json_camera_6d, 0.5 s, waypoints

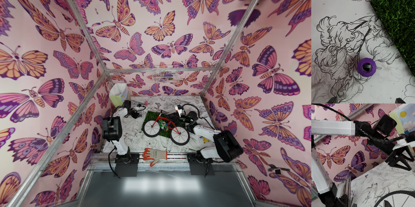R 100 108 718, -99 -14 5, 10 -34 93, 24. L -198 120 952, 36 28 89, 72 52 -46, 56. Camera 883, -2 -64 -77
{"right": {"position": [0.100, 0.108, 0.718], "rotation": [0.113, -0.929, -0.354, 0.101, -0.343, 0.934], "gripper": 0.024}, "left": {"position": [-0.198, 0.120, 0.952], "rotation": [0.586, -0.810, 0.016, 0.725, 0.516, -0.457], "gripper": 0.056}}

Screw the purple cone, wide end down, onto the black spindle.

{"right": {"position": [0.110, 0.082, 0.700], "rotation": [0.543, -0.818, -0.192, 0.199, -0.097, 0.975], "gripper": 0.025}, "left": {"position": [-0.198, 0.120, 0.952], "rotation": [0.587, -0.810, 0.017, 0.723, 0.514, -0.461], "gripper": 0.055}}
